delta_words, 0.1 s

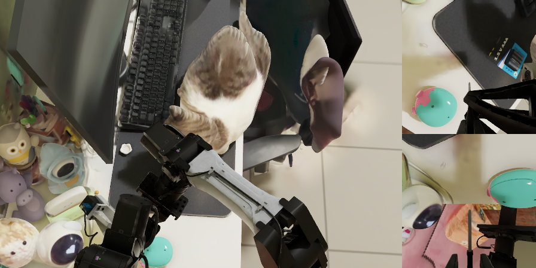R -121 975 275, -53 76 -39, 80 29 -53, 22. L -128 951 254, 5 86 52, 62 -43 66, 8. Camera 1101, 0 90 44, 100 0 0

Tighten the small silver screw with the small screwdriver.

R right 20 up 23 away 12 tipaway 1 open 1 L close 8
